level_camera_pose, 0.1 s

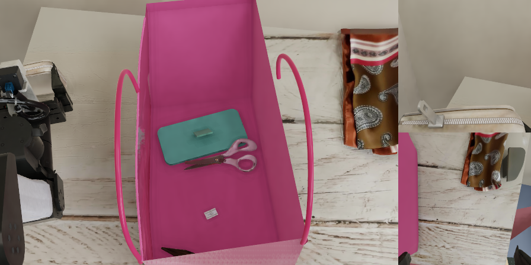R 296 499 220, -3 88 47, 100 -1 9, 92. L -300 691 431, -20 4 98, 98 0 21, 82. Camera 802, 0 91 42, 100 0 0
R574625305497588547600499509092 L425673358480504598598500521082

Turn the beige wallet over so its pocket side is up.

L428681354481507598598501519080
